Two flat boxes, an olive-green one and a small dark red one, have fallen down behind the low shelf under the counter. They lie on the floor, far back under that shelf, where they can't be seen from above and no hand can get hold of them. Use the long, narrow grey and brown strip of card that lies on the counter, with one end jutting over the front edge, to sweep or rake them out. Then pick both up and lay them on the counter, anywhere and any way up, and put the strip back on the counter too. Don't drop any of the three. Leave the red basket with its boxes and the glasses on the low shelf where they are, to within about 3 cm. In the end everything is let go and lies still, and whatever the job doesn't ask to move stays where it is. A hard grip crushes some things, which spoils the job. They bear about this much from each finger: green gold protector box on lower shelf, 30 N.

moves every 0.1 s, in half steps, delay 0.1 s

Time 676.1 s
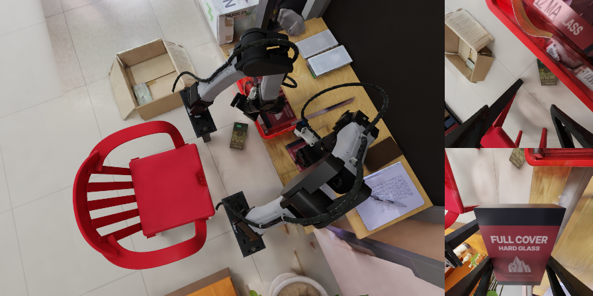C578 R579682279480598491590522538074 L516731345468589532580544458093

R576472519509504492500 L460574488521492492500
R567488514506504495500 L469566492521492488500
R571498514506504494500 L476570490520490481500
R576502517507502492500 L480574492520488477500
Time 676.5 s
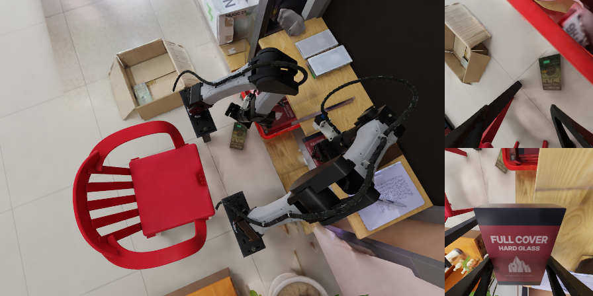C578 R591679282485599496592516535074 L513744341473589537583541463093

R567504514505502491500 L479564493519488479500
R569512513505502491500 L481568494518486476500
R571518514505500489500 L489570495517484472500
R565516512505500489500 L492560498516486476500
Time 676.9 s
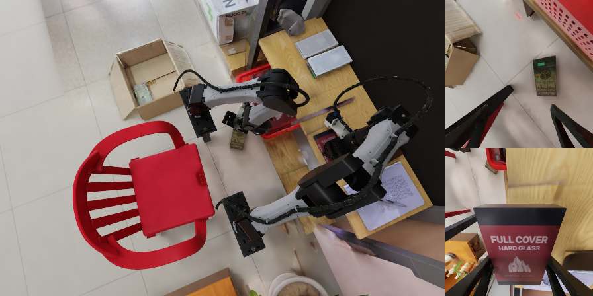C578 R601681285488599499593512534074 L511756338482590541589532468093

R552528508503500490500 L501564496513486473500
R539538508503498490500 L512568495512486468500
R533536508503498490500 L507560498511488472500
R529540507502498492500 L505562497511490472500
